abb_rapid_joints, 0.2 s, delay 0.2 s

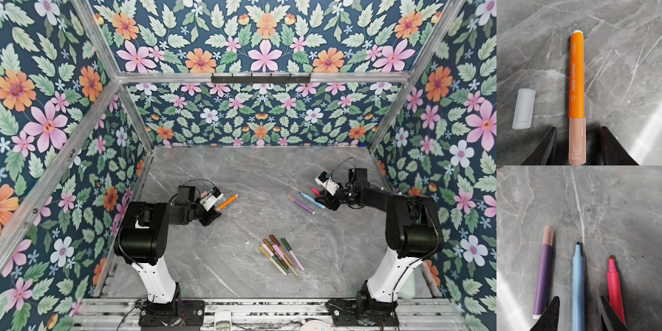R joints -5 107 58 -11 -37 -44, 414 -239 54, 43 56 -71, 77 -64 -4, 42. L joints -2 104 42 6 30 36, 370 202 14, 44 -52 -73, -75 -66 1, 41. Camera -113 57 903, 64 1 -77, 0 -100 -1
T_ROB_R: MoveAbsJ [-4.7,106.9,58.1,-11.4,-36.7,-44.0], vmax, fine, tool0;
T_ROB_R: g_MoveTo 41.7;
T_ROB_L: MoveAbsJ [-2.3,104.1,42.3,5.9,30.5,36.3], vmax, fine, tool0;
T_ROB_L: g_MoveTo 41.4;

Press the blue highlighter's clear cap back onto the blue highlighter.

T_ROB_R: MoveAbsJ [-4.7,108.7,57.6,-9.5,-36.9,-44.5], vmax, fine, tool0;
T_ROB_R: g_MoveTo 41.8;
T_ROB_L: MoveAbsJ [-1.9,95.2,46.9,-5.7,31.2,36.3], vmax, fine, tool0;
T_ROB_L: g_MoveTo 42.3;
